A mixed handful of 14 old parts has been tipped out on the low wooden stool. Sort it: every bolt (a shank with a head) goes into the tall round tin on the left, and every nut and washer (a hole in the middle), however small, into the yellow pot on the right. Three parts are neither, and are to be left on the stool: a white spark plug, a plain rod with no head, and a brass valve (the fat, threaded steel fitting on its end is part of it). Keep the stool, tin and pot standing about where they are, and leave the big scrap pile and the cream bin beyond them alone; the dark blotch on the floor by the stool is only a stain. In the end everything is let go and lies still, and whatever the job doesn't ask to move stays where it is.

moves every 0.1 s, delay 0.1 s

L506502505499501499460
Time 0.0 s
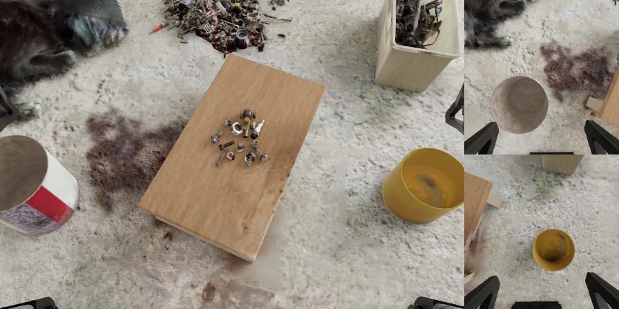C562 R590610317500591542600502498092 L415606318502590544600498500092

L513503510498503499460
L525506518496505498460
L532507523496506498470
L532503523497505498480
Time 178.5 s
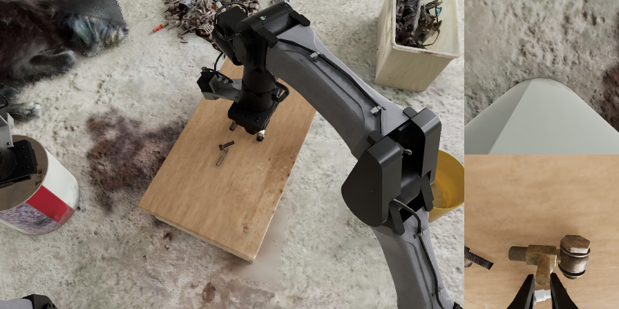C562 R512654339497600502547499588016 L398667322491596525595500532013

R500501500500500500494 L500505500498500499514
R500501500500500500495 L500505500498500499511
R500500500500500500495 L500505500498500499506
R500501500500500500495 L500505500
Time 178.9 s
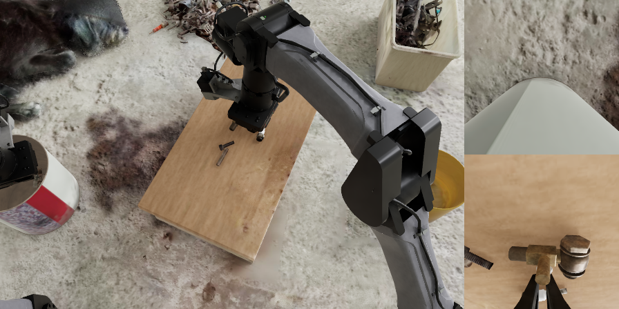C562 R512654339497600502547499588009 L398667322491596525595500532024

R500500500500500500495 L500505500
R500501500500500500495 L500503500
R500500500500500500495
R500501500500500500507
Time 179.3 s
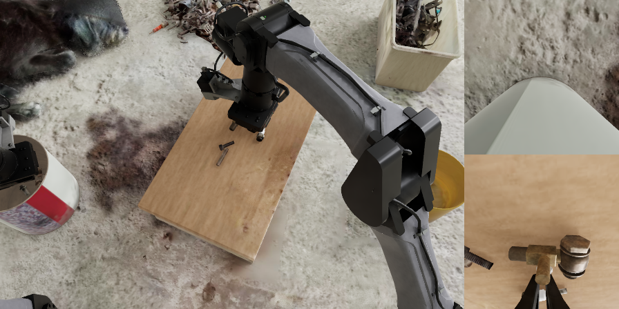C562 R512654339497600502547499588008 L398668322492597524595500532024

hold
hold
hold
hold
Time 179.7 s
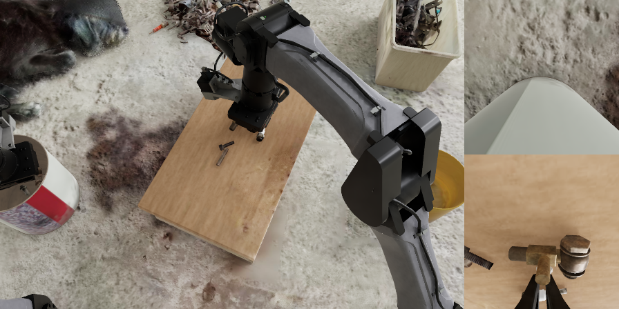C562 R512654339497600502547499588009 L398668322492597524595500532024

hold
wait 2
R500494500501501501500 L499490502500499500500
R500488500503501502500 L499482503500498500500
R501473500506503504500 L499462503500496499500
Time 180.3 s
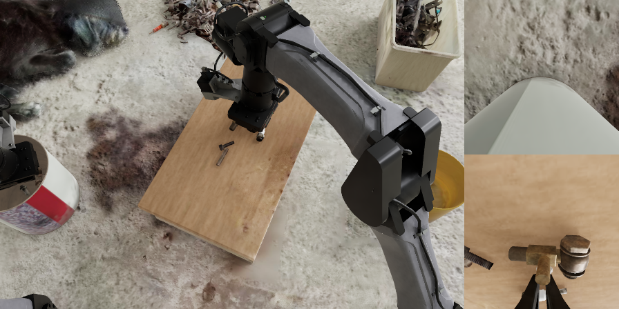C562 R512654339497600502547499588009 L398666323492597524595500532024

R501459499509504506500 L500448499500494498500
R515446501511509508500 L502436493499490496500
R529436503513514509500 L504430486499486495500
R541447505510517507500 L511440488498486494500
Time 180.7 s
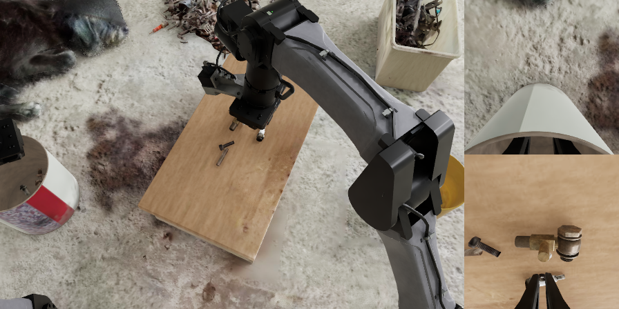C562 R514646338493600507549497587009 L396649328491596527593498538024

R549464510507520505500 L519454489497487493500
R551480510503520503500 L526468491495489492500
R535488507502515502500 L523482491494492493500
R533487504503514502500 L529492497494495494500
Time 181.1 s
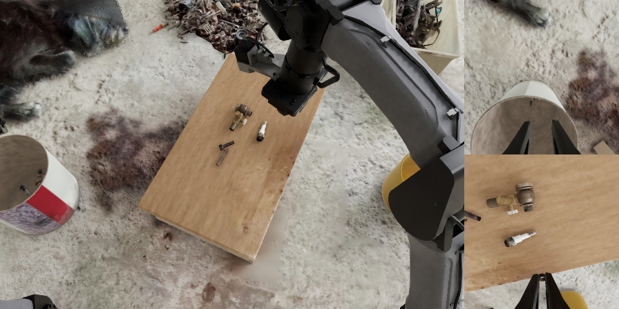C562 R529640341494599509564497577009 L400634329492595529588493547024

R536482502505515502500 L535500503494498494500
R544480501505518502500 L543500509494500495500
R536479504506515502500 L532498506496499496500
R536481503506515502500 L531497505497498496520
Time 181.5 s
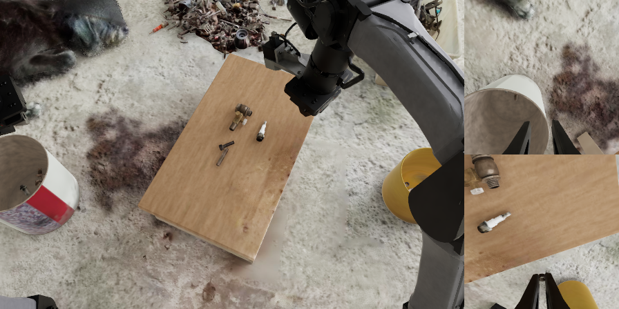C562 R540640341495599509574498567009 L411634334497597526589491545024

R536484499505516501500 L534497505497498496520
R543486496504518501500 L543497508496500496512
R535484499505515501500 L533498505496500497500
R536484497506515501500 L531499501496499497500
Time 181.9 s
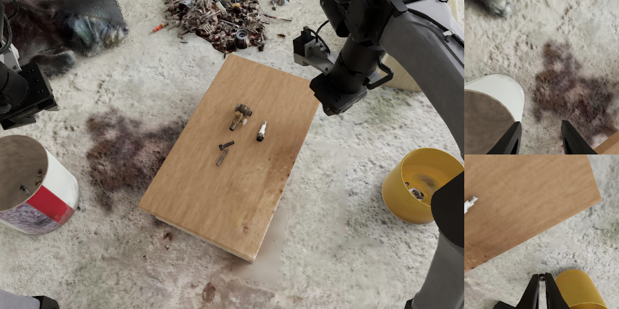C562 R550640340496600508582499557009 L422633338500597525590488543044

R536485494506515500500 L534499499496499497500
R541486490505517500500 L543498501496500497500
R534485495505515500500 L535499499496500498500
R534486494505515500500 L532500497496499498500
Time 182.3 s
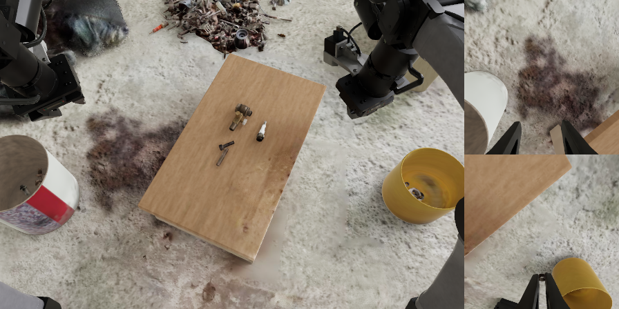C562 R560639337497600508589499545009 L434633341504597524590486541044

R534489490505516499500 L533500495495498498500
R540490485504518499500 L542500495495499498500
R532487490505515499500 L533500495496500499500
R531487490505515499500 L531501492496499499500
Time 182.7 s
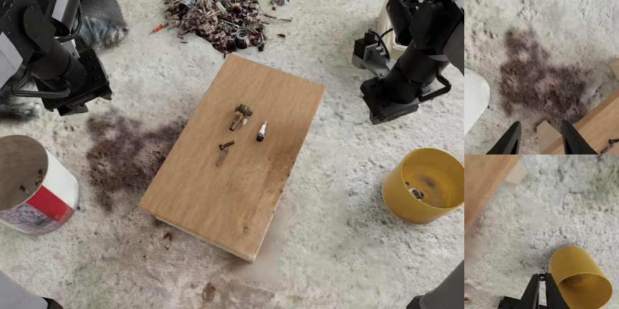C562 R568640334498600507594500534009 L444633342506597523591485540044

R532490486504515498500 L532501490495499499500
R537493481504518498500 L540500490495499499500
R531490486505515498500 L532501490496500500500
R529490486505515498500 L530502488495499500500
